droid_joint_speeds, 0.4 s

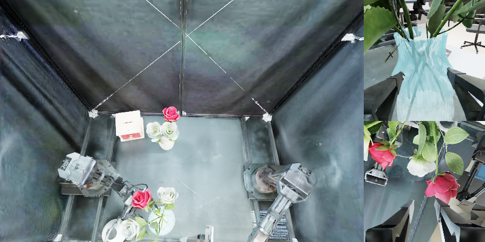R joints 51 6 6 -86 57 78, -275 -16 345, 11 98 -18, -94 4 -34, 27. L joints -17 11 67 19 -79 -3, -183 124 145, -59 -81 -2, -81 59 -1, 61. Camera -175 4 1149, 44 -1 -90, 2 -100 2

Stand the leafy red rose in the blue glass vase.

[0.00, 0.00, 0.00, 0.00, 0.00, 0.00, 0.55, 0.00, 0.00, 0.00, 0.00, 0.00, 0.00, 0.00]
